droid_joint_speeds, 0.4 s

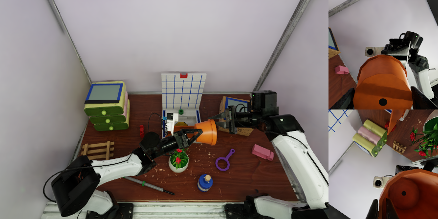R joints 10 70 76 -46 -52 105, 270 -120 341, 28 86 -42, -82 -2 -58, 9. L joints -51 82 39 55 19 -68, 230 -63 312, 33 -93 18, -46 1 89, 78. Camera -117 54 883, 63 2 -78, 1 -100 -1

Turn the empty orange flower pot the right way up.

[0.01, 0.01, 0.01, 0.03, 0.00, -0.02, 1.00, 0.01, 0.00, 0.01, -0.02, 0.00, -0.03, 0.00]
